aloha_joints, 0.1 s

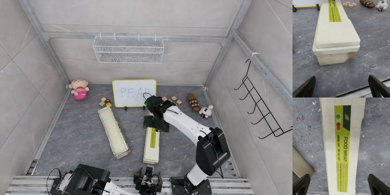R joints 35 93 75 -62 0 41, 269 -116 134, 14 10 -99, -12 -99 -12, 93. L joints -104 124 71 -37 -64 -91, 59 -93 42, 86 -24 -44, -24 -97 5, 93. Camera -119 -53 869, 64 -2 -77, 0 -100 2
[-1.819, 2.160, 1.243, -0.643, -1.125, -1.595, 1.00, 0.605, 1.618, 1.312, -1.084, -0.003, 0.722, 1.00]

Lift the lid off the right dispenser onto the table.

[-1.824, 2.169, 1.241, -0.672, -1.159, -1.591, 1.00, 0.605, 1.618, 1.312, -1.084, -0.003, 0.722, 1.00]
